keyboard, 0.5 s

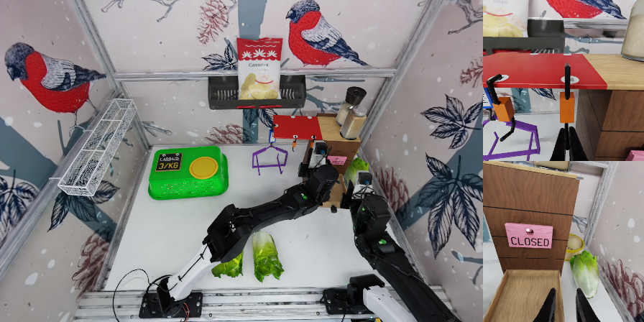R 385 644 449, 21 15 96, 97 -13 -20, 21. L 245 594 553, 6 1 100, 100 -1 -6, 3. Camera 884, -1 75 66, 100 1 0

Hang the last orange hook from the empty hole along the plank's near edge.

R> x1 L> a1 w5 x3
